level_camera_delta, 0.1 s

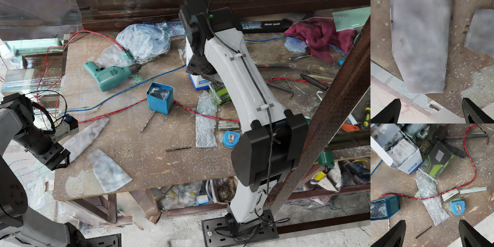R 78 539 460, 20 91 35, 88 -1 -47, 69. L -394 728 297, 5 100 1, 80 -3 -60, 79. Camera 774, 0 87 50, 100 0 0

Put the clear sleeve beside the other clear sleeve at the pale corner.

R500500500500500500501 L493443502507500501499
